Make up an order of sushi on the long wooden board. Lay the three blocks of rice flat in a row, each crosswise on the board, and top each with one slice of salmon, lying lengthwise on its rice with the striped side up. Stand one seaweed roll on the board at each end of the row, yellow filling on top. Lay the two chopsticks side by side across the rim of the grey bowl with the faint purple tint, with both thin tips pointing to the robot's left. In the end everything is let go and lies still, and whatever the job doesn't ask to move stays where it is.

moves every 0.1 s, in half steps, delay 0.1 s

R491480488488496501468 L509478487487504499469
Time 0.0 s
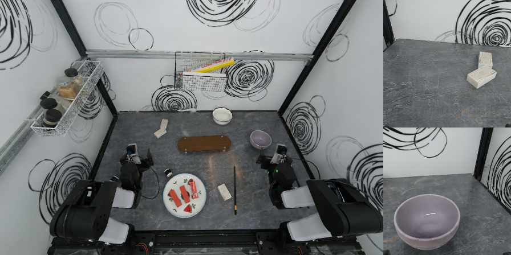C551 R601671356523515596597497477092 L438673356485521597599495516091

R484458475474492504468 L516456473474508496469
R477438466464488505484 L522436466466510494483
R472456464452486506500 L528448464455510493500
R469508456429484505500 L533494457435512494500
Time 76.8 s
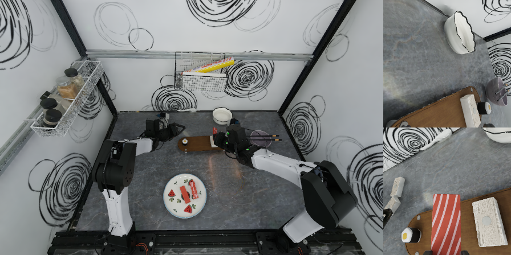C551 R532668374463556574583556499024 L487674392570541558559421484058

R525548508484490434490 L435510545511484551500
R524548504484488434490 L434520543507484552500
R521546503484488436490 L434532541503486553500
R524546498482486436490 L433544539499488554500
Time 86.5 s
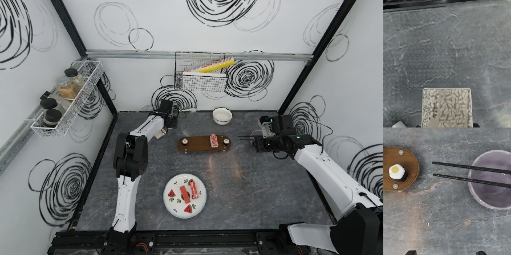C551 R580657357491582556599501514049 L473685410506581558600498493036

L561456439500484502490
L563458439502484501490
L563464437502484501490
L562470435502484501490
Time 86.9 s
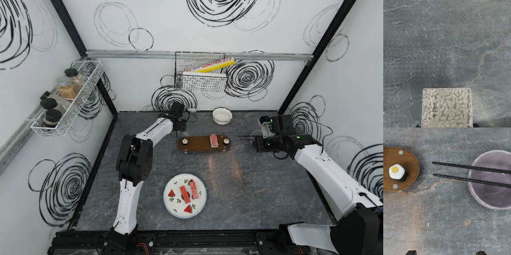C551 R580657357491582556599501514049 L485683402504582557600498496036

L561472438502484501490
L559472438503484503490
L559472438505484503490
L556474437507484502490
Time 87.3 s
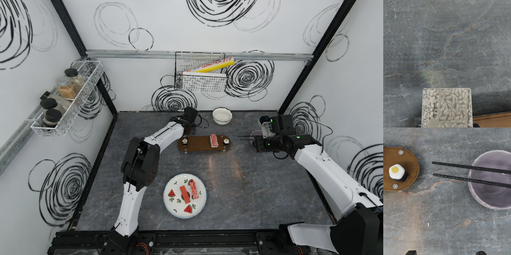C551 R580657357491582556599501514049 L498682394502583556600499499036

L556474437507484502490
L554474437507484502490
L548476443509484502490
L539478451509486502490
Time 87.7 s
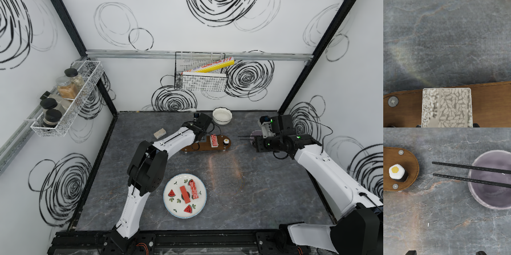C551 R580657357491582556599501514049 L510683385500582557600499502036

L529478460509486502490
L510480473507488504490
L506482476507488504490
L507484480507490504490
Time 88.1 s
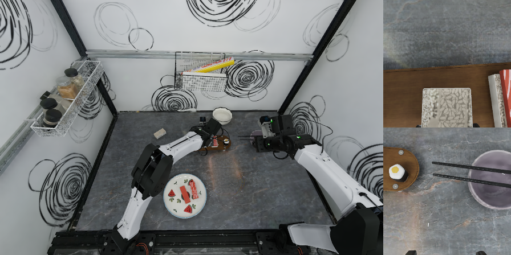C551 R580657357491582556599501514049 L517682380499581559600498504036

L509484479507490504490
L511486479507492504490
L509488479505492505490
L508490484505494505490
